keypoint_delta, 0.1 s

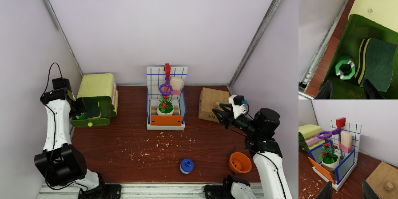R 311 576 414, -56 21 80, 82 1 57, 44. L -373 641 445, -17 92 36, 88 -2 47, 49. Camera 883, -1 78 63, 100 1 0

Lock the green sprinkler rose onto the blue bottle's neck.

R500500500504500503496499498 L499504508501507491495503483
